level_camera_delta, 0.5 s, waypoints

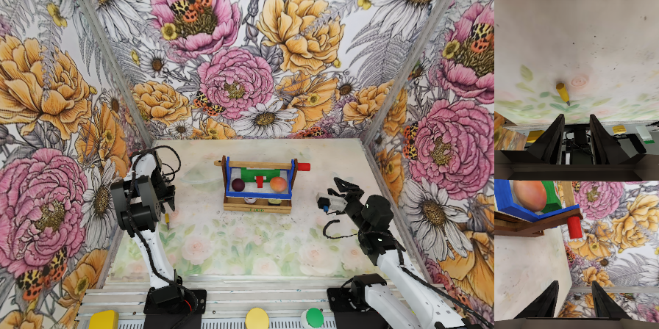R 305 667 445, -31 18 93, 19 -95 24, 49. L -315 825 436, 17 93 -32, 97 -10 21, 36. Camera 889, 0 78 63, 100 0 0

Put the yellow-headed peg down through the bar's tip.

R500500500500500500501 L478500498490489508501
